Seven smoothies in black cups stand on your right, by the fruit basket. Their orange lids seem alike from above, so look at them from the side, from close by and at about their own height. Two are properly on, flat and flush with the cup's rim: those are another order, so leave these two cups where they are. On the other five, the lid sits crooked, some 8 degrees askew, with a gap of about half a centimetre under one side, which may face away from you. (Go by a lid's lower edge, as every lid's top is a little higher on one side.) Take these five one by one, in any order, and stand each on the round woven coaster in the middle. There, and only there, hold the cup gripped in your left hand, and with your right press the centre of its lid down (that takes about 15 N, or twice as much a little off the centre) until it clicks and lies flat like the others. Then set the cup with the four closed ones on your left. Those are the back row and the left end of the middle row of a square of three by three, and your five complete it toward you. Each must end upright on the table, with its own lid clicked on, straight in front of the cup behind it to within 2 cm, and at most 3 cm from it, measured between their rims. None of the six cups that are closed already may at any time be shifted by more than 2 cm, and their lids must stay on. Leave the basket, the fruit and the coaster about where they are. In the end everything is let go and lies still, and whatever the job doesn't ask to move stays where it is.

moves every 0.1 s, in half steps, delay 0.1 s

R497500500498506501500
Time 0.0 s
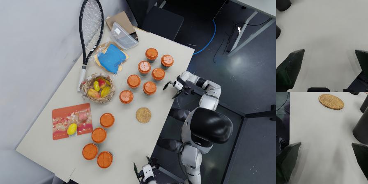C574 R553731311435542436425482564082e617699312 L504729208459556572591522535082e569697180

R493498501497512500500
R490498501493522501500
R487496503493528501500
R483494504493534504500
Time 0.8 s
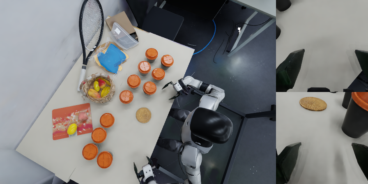C574 R549730312417535456450487585082e622700305 L504729208459556572591522535082e569697180

R480494504491542505500
R481496503491540505500
R482496500492540506500
R482496497492538506500
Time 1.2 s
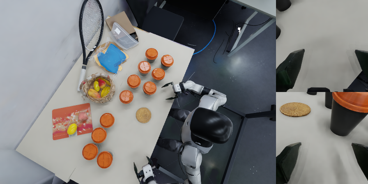C574 R546729313407530478474491596082e625702298 L504729208459556572591522535082e569697180

R482496497492538506500
R481498495492538506500
R482498494492540506500
R482498494494538508500
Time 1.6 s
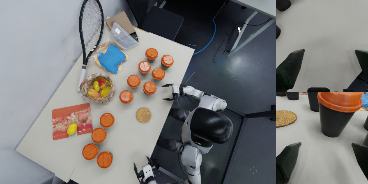C574 R543729314403525501500495600082e625704290 L504729208459556572591522535082e569697180

R482496494495536509500
R488496492497522505500
R488496489497520505500
R487496490497520505500
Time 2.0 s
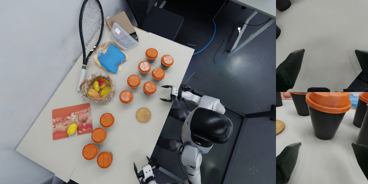C574 R540728314404521521521498598082e622706282 L504729208459556572591522535082e569697180

R487496490498520507500
R488494489499516506500
R491494489499508506500
R493494488
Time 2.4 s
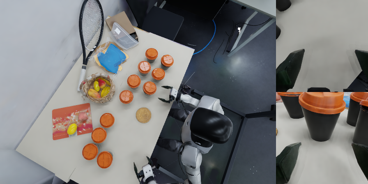C574 R539728315407519533533500594082e621707278 L504729208459556572591522535082e569697180

R493496488
R493496488
R494496490
R494494490
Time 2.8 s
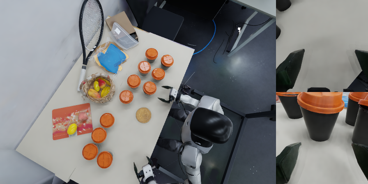C574 R539729315408518534535500594082e620708278 L504729208459556572591522535082e569697180

R495494491
R496494493
R499498496
hold
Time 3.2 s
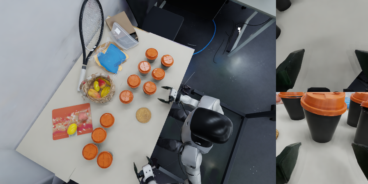C574 R539728314407517533534500594082e620708277 L504729208459556572591522535082e569697180

hold
hold
R478510505
R458518512
R439524517
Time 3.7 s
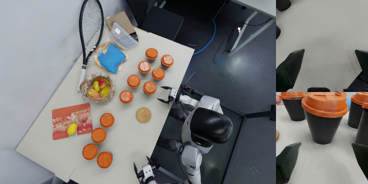C574 R536728314407516533533500594082e618709278 L504729208459556572591522535082e569697180

R437526521498500494500
R438520523498502494500
R445516525499502493500
R457514523501502494500
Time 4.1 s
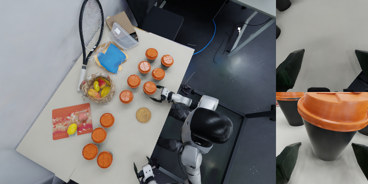C574 R524730316406516531532501595082e609715283 L504729208459556572591522535082e569697180

R464510520
R474508516
R480504514
R489504509
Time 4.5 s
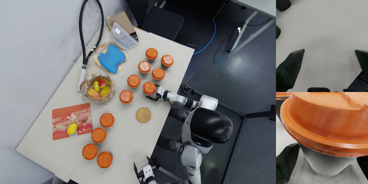C574 R518731319407517531532501595082e602717286 L504729208459556572591522535082e569697180

R495502507
R497500505
R497498505
R498498504
